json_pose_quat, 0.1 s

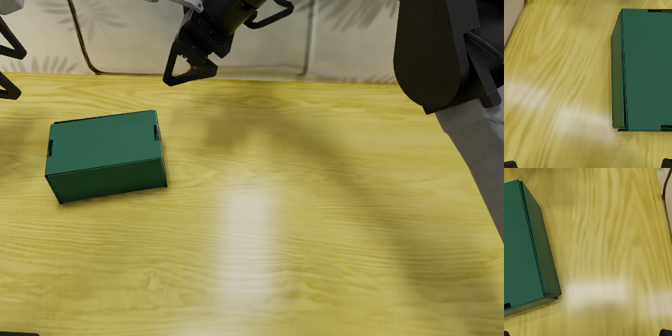R 405 115 127, -1 68 -73, 100 -4 -5, 92. L 353 332 136, 19 -63 -75, -96 -28 0, 91. Camera -148 -21 514, 67 3 -75, 5 -100 0
{"right": {"position": [0.405, 0.115, 0.127], "rotation": [0.271, -0.678, -0.637, -0.247], "gripper": 0.092}, "left": {"position": [0.353, 0.332, 0.136], "rotation": [0.209, 0.748, -0.564, 0.281], "gripper": 0.091}}

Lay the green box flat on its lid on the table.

{"done": true}
